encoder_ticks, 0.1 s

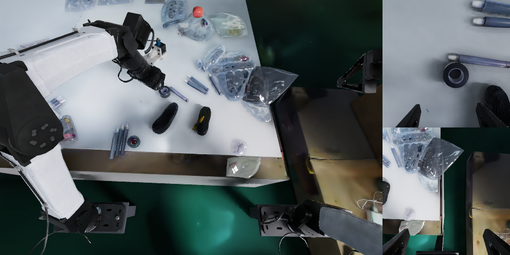R joints -13 76 98 -85 -6 -11, 271 -353 304, 46 0 -89, -1 -100 -1, 95. L joints -18 121 101 -52 3 13, 456 149 88, 28 -15 -95, -53 -84 -2, 70. Camera 51 -3 554, 42 1 -91, 1 -100 -1
1903,2916,3164,1084,1981,1924,95,1841,3421,3201,1454,2086,2201,70

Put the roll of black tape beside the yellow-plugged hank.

1903,2916,3164,1084,1981,1924,95,1833,3453,3230,1446,2099,2214,70
